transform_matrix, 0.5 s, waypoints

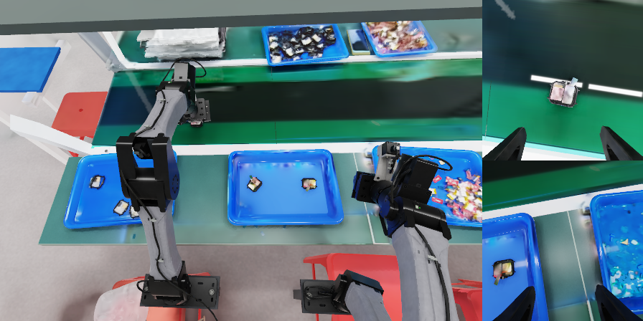R 276 -285 136, 62 -9 -78, -15 -99 -1, 62. L 533 230 71, 39 9 -92, 16 -99 -3, 76. Camera 6 18 772, 46 5 -89, 3 -100 -4
right matrix: 0.772 -0.155 0.617 0.276 -0.127 -0.988 -0.089 -0.285 0.623 -0.010 -0.782 0.136; gripper: 0.062
left matrix: 0.906 0.156 0.394 0.533 0.133 -0.987 0.086 0.230 0.402 -0.026 -0.915 0.071; gripper: 0.076

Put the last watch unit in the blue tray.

right matrix: 0.766 -0.163 0.622 0.277 -0.132 -0.987 -0.096 -0.286 0.629 -0.008 -0.777 0.141; gripper: 0.063
left matrix: 0.880 0.156 0.450 0.546 0.138 -0.988 0.073 0.230 0.455 -0.002 -0.890 0.095
